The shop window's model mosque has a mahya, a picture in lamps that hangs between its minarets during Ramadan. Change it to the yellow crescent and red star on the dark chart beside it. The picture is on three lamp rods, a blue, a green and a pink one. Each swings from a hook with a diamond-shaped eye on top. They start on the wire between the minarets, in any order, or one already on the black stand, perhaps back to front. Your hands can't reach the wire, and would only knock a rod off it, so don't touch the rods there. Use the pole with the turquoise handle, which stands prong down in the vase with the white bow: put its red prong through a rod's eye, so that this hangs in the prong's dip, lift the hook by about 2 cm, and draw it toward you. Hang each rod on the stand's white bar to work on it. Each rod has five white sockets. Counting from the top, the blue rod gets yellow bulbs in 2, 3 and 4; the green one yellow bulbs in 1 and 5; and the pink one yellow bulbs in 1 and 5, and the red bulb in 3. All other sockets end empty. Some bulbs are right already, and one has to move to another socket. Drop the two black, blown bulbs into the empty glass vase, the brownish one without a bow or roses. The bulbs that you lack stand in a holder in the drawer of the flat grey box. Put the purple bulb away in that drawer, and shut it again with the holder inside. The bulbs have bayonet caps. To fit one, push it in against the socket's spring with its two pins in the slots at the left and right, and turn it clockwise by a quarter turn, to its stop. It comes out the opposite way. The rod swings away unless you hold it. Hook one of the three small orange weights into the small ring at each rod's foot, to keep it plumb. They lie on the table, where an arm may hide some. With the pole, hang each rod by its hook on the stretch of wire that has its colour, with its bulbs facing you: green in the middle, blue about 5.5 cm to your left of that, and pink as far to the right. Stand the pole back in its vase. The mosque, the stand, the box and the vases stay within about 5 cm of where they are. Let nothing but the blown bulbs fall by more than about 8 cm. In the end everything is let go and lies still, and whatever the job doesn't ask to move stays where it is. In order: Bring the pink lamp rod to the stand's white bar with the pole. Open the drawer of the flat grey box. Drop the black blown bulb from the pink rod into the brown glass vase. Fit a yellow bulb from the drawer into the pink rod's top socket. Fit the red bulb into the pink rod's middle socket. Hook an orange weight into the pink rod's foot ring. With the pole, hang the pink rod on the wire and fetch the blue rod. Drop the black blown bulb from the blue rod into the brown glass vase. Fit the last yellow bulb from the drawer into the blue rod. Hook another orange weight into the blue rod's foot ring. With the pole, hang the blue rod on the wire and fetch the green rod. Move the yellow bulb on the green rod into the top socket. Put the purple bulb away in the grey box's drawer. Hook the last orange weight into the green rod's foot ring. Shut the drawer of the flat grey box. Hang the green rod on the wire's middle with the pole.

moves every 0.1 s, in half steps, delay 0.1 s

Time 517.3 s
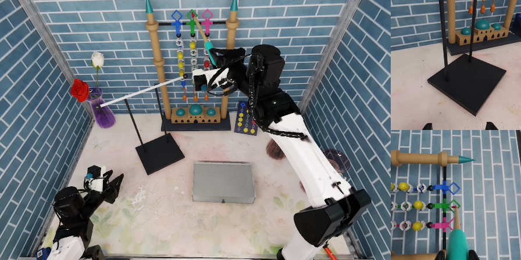C550 R509580391444494583500400493019 L420673347536522591593500463044

R503494478501498498490
R506494473
R507494471
R507494471
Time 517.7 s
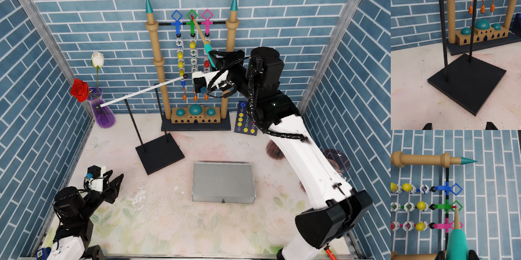C550 R509581390444494583500400493019 L420673347536522591593500463044

R507492471
R506490473
R505488476
R502486480
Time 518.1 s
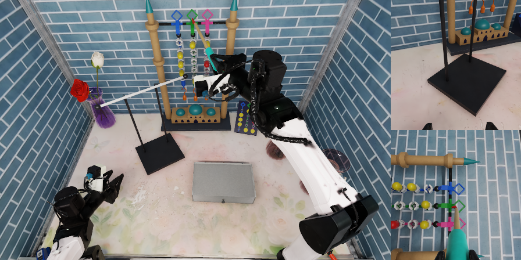C550 R510582388444496583499400494019 L420673347536522591593500463044

R501486484
R501486484
R503484484
R503484484
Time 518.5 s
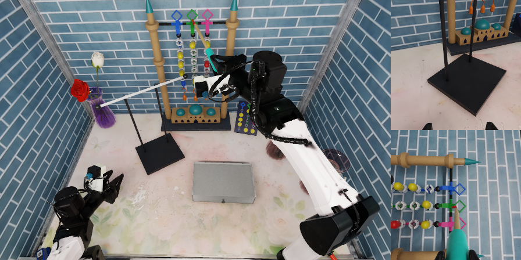C550 R510582387444496583499400495019 L420673347536522591593500463044

R502484486
R501488490
R499494496
hold
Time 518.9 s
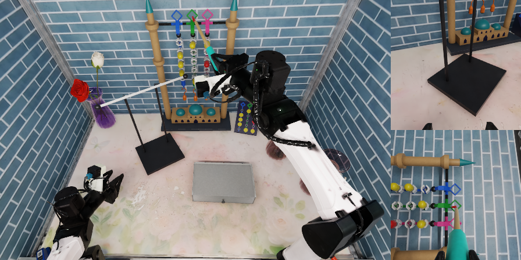C550 R510580385444494582500400493019 L420673347536522591593500463044

R499502504
R499502504
R497502503
R499502504
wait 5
R503502482
R509504465
R517504443
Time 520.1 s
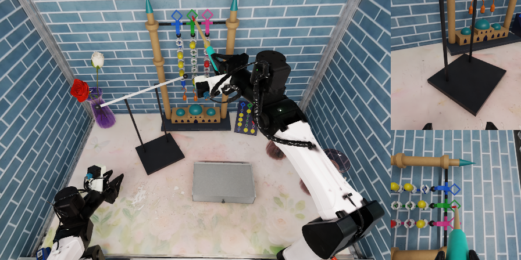C550 R510581385444495582499400493019 L420673347536522591593500463044

R525490426503500503490
R540484416507500504490
R551490415506502506490
R545496436505502506490
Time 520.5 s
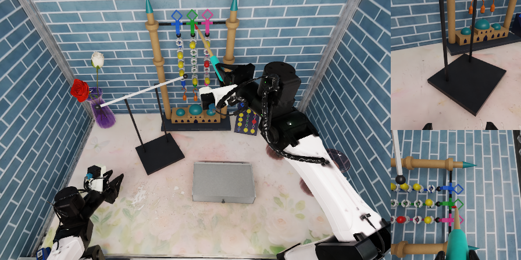C550 R514583374443496582499400494019 L420673347536522591593500463044

R552502447505504506490
R560508453502504507490
R568520448500506508490
R546508458500502506490
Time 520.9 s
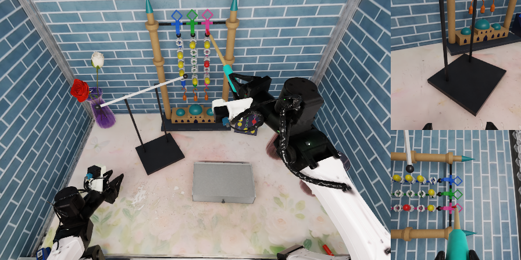C550 R523585366446495584499400493019 L420673347536522591593500463044

R548504458498504512490
R555510462495506515490
R564524467489510515490
R572520470485514523490
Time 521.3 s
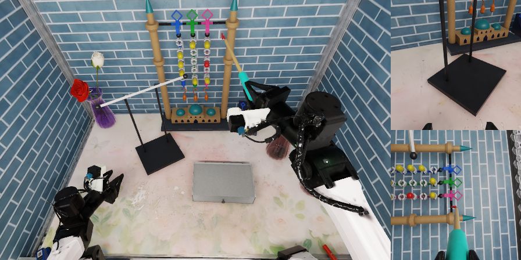C550 R532586359450493587503400493019 L420673347536522591593500463044

R575516475481516530490
R576524485474518536490
R571528492469520541490
R566532497468518545490
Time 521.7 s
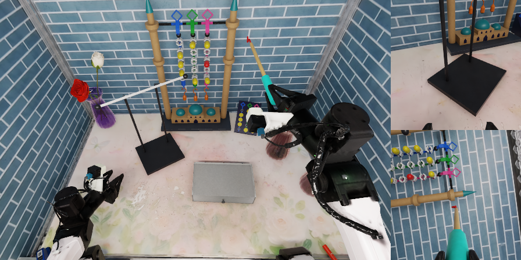C550 R545585355461491592515401497019 L420673347536522591593500463044

R564530495467520546490
R566524489471522548490
R564518482475522549490
R566510476479526550490
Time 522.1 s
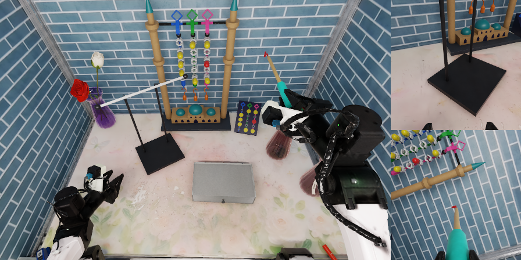C550 R555590355473499596535407509019 L420673347536522591593500463044

R567504472482526551490
R566504470484528552490
R566506470484528552490
R560508468486528552490
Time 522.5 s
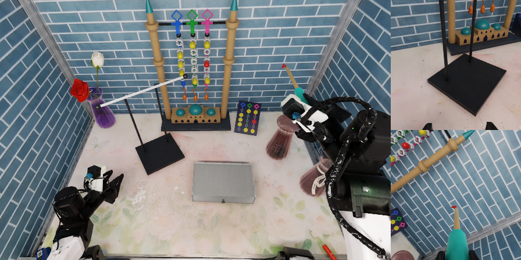C550 R566591351487503599556418510019 L420673347536522591593500463044

R560510468486528552490
R557512465489528551490
R555510462491530551490
R551512461493530552490
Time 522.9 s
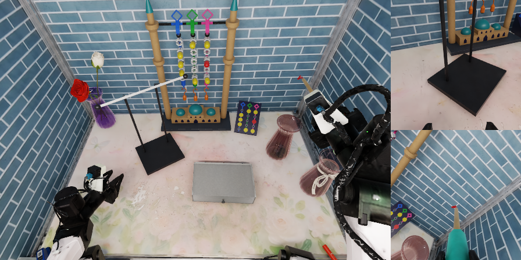C550 R576592347501507600574433504019 L420673347536522591593500463044

R548510458494530553490
R548512458497530551490
R546514458499530552490
R543514456499532552490
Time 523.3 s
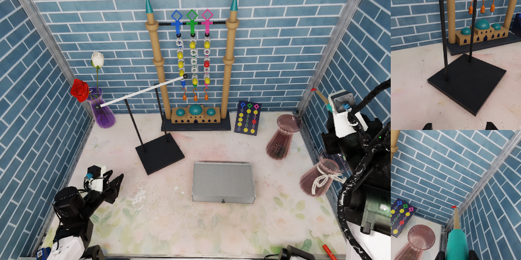C550 R584593341515511598587452493019 L420673347536522591593500463044

R539514455501532551490
R537512453503532551490
R538514451504532549490
R537520448502534549490
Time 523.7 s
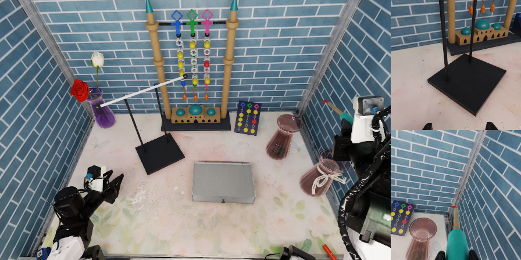C550 R590595334528516595593472477019 L420673347536522591593500463044

R532526449502534549490
R524534449495534544490
R521538452490532539490
R517538457488528534490
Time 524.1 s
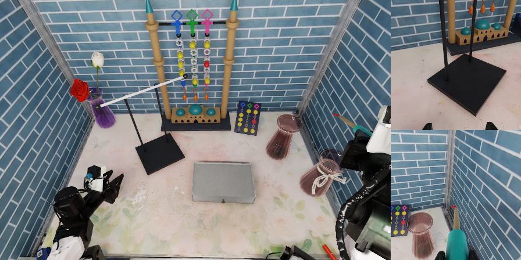C550 R594597326540522589592491461019 L420673347536522591593500463044

R516538461482526530490
R512536468477522527490
R510532474476518524490
R510532482480514519490
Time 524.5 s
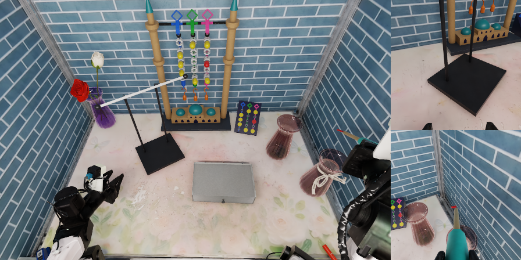C550 R596599320547532582587499451019 L420673347536522591593500463044

R507528490475512520490
R506520494473510519490
R510508503476508518490
R514512508477508514490
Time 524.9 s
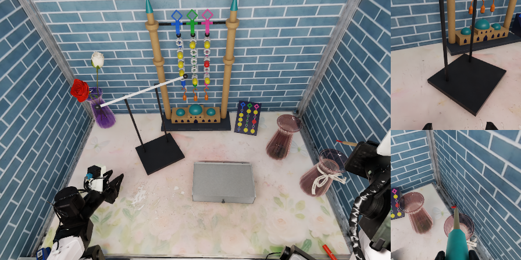C550 R596600319547543577585500448019 L420673347536522591593500463044

R510518503482506511490
R505518497489506509490
R502516492494506506490
R502510492496504505490
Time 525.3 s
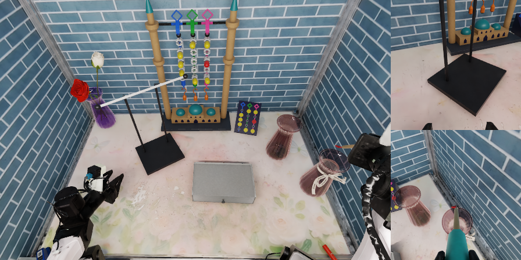C550 R598601321546551572584499446019 L420673347536522591593500463044

R502508494
R499506496
R499504498
hold
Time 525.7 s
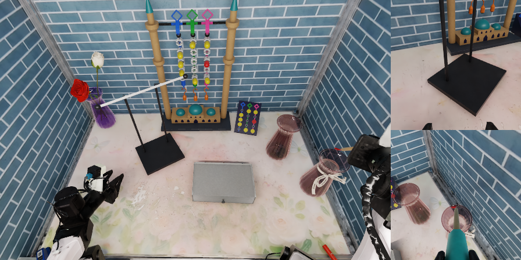C550 R598602321546553571584500446019 L420673347536522591593500463044

hold
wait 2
R506520506493500504490
R511542512485502508490
R517558520480502511490
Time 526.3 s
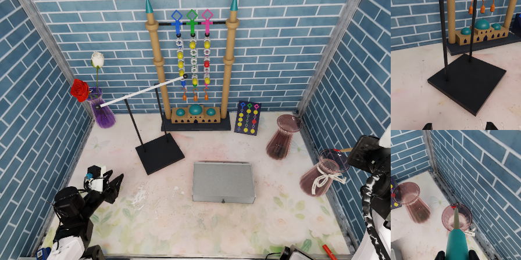C550 R598602320546553571584500445019 L420673347536522591593500463044

R522570525477502514490
R529574534476502516490
R529572536479502514490
R526566539482500511490
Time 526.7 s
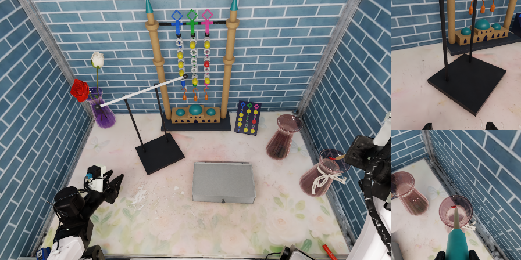C550 R601611324543563565583500445019 L420673347536522591593500463044

R528560540484500510490
R530548540488500505490
R531548543490500505490
R526552537493500504490
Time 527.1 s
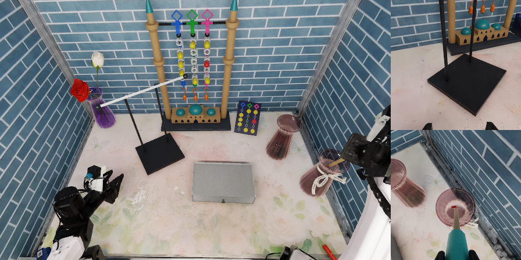C550 R605620330538572558583501444019 L420673347536522591593500463044

R522552532493500502490
R515550526
R514548523
R515548519
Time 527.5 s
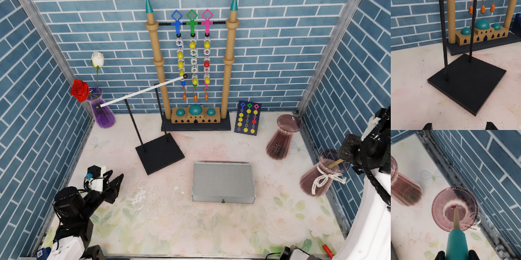C550 R608628333537575555583500444019 L420673347536522591593500463044

R512544516499500496490
R510538514
R509536513
R503542509499500498490
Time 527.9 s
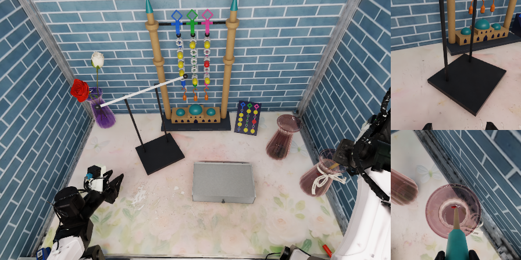C550 R609636335536577553583500444019 L420673347536522591593500463044

R500548506496498501490
R499534504
R499522504
R499506504501498498531
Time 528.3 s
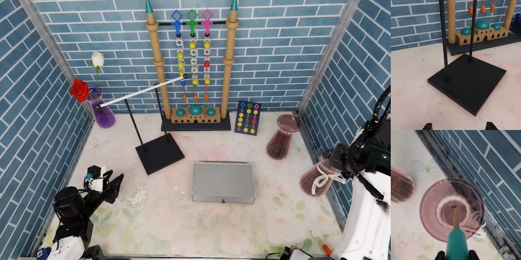C550 R610643336535578551583500444019 L420673347536522591593500463044

R497504503501498496531
R496506501501498498525
R496508499
R497508497
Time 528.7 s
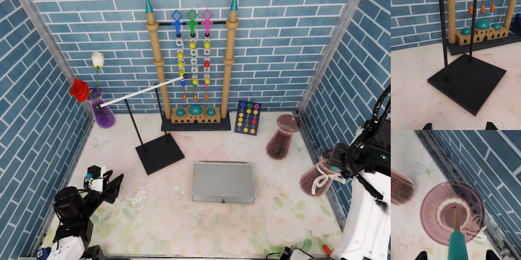C550 R610643336536577552583499444049 L420673347536522591593500463044

R496506499
R482492476493500502500
R469480451488502507500
R470478449488502507500
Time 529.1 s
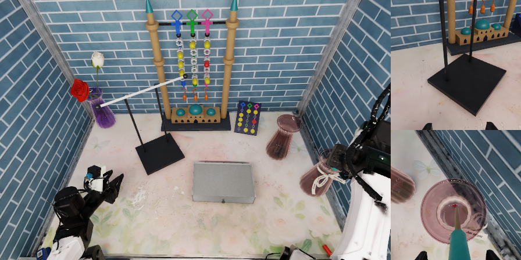C550 R609643335535578551583499444049 L420673347536522591593500463044

R472460441492510506500
R476452436493518504500
R453438454498512501500
R433426473502504499500
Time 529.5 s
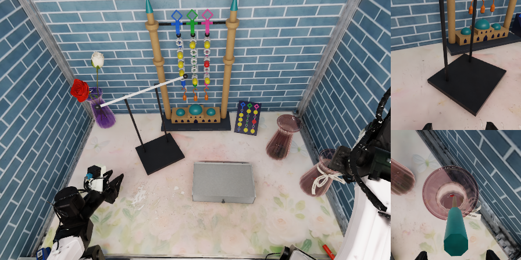C550 R605636329537579549581499441049 L420673347536522591593500463044

R440448486500498500500
R465474485
R486496485493506502500
R491502489493506502500
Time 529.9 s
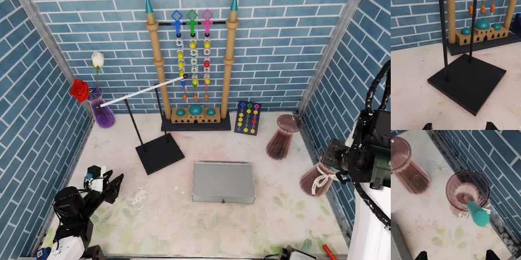C550 R596626328536576554583499445049 L420673347536522591593500463044

R489496495496502501500
R490492497498500501500
R495492496
R499496496
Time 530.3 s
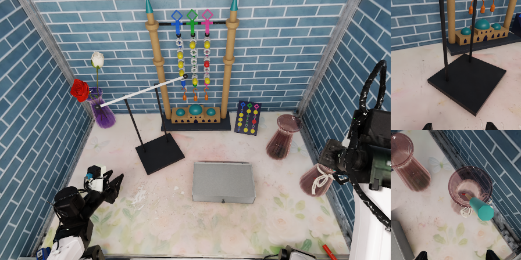C550 R594626328536577553584499445049 L420673347536522591593500463044

R501498496
R501500496
hold
hold
hold
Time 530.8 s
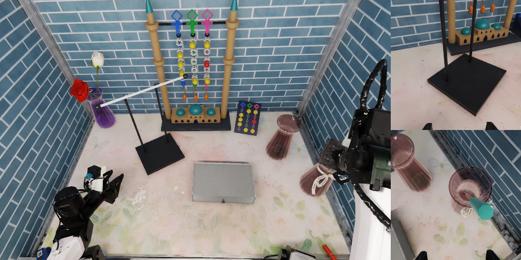C550 R593626328536577553584499445049 L420673347536522591593500463044

hold
hold
hold
hold
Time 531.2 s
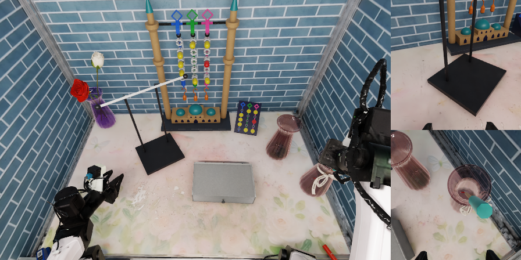C550 R593626328536578552583499445049 L420673347536522591593500463044

hold
hold
hold
hold
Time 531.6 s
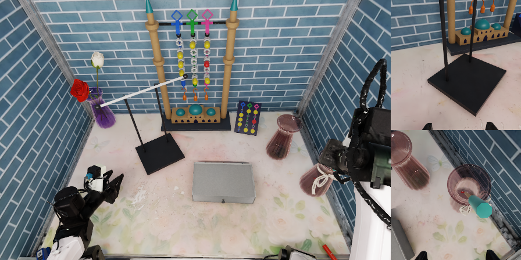C550 R593626328536578552583499445049 L420673347536522591593500463044

hold
hold
hold
hold
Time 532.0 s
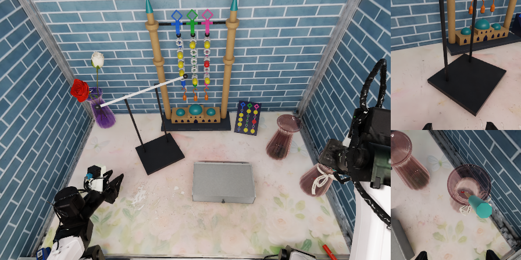C550 R593626328536578552583499445049 L420673347536522591593500463044

hold
hold
hold
hold
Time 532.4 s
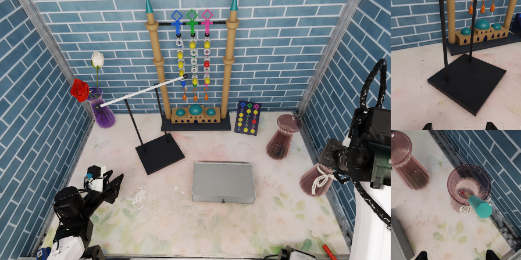C550 R594626328536578552583499445049 L420673347536522591593500463044

done
